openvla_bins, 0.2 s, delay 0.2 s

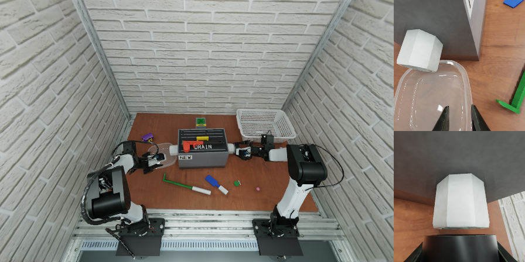R 238 108 954, -81 -6 58, 4 -100 -6, 66. L -204 176 871, 63 15 77, 23 90 -36, 26. Camera 865, 2 -65 -76

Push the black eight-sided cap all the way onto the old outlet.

123 129 127 126 127 127 161 128 128 128 128 128 128 71
